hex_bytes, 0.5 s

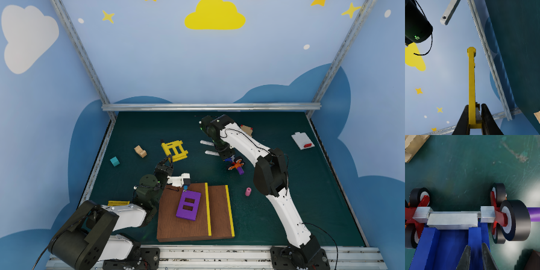R 105 806 533, 26 95 17, 38 6 -92, 15. L -143 725 464, 25 5 97, -33 94 3, 12. Camera 892, -1 78 63, 100 1 0

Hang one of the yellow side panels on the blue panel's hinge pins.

80E7918127DB3CE909FFF800800800800800800FFF
